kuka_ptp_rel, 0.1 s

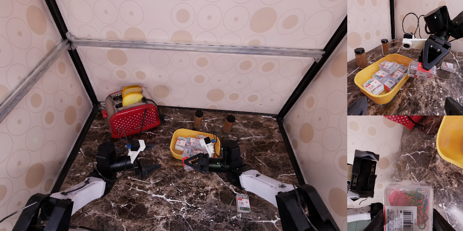R joints 23 97 47 17 -54 45, 315 -24 137, 15 94 -32, 23 -35 -91, 48. L joints -8 81 28 40 59 9, 308 121 190, 40 -91 -10, -92 -40 3, 94. Camera -44 24 859, 65 4 -76, 8 -100 2

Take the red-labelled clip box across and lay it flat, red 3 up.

R: PTP_REL {A1 1.80, A2 -1.20, A3 -4.21, A4 10.13, A5 3.68, A6 7.43}
R: GRIP(4.3)
L: PTP_REL {A1 -2.05, A2 3.11, A3 1.96, A4 2.76, A5 1.85, A6 -1.08}
